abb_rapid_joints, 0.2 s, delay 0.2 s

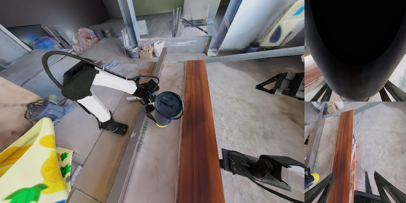R joints 13 55 70 -66 -4 15, 233 -318 269, 62 22 -75, 7 -97 -22, 91. L joints -42 97 45 -18 77 69, 106 67 114, -60 -77 -21, -80 61 2, 83. Camera -82 3 551, 51 27 -82, 29 -95 -13
T_ROB_R: MoveAbsJ [13.0,54.6,70.4,-65.6,-3.6,14.9], vmax, fine, tool0;
T_ROB_R: g_MoveTo 90.7;
T_ROB_L: MoveAbsJ [-42.1,97.1,45.4,-18.4,77.4,68.6], vmax, fine, tool0;
T_ROB_L: g_MoveTo 82.5;

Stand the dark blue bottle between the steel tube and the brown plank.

T_ROB_R: g_MoveTo 91.8;
T_ROB_L: MoveAbsJ [-42.2,98.4,45.4,-17.8,82.2,69.6], vmax, fine, tool0;
T_ROB_L: g_MoveTo 60.0;
